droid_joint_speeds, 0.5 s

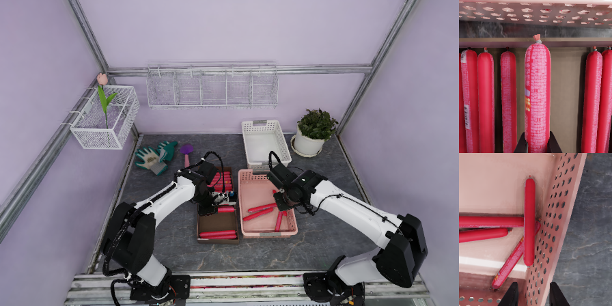R joints 40 84 69 -64 17 22, 254 -158 131, 32 -11 -94, 23 -96 19, 28. L joints -28 92 63 -52 16 58, 250 117 75, 1 -31 -95, -100 -5 1, 16. Camera -113 67 870, 64 -1 -77, -2 -100 0

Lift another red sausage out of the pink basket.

[-0.02, 0.24, -0.02, 0.06, -0.05, 0.02, 0.70, 0.01, 0.07, -0.22, 0.29, 0.01, 0.01, 0.89]
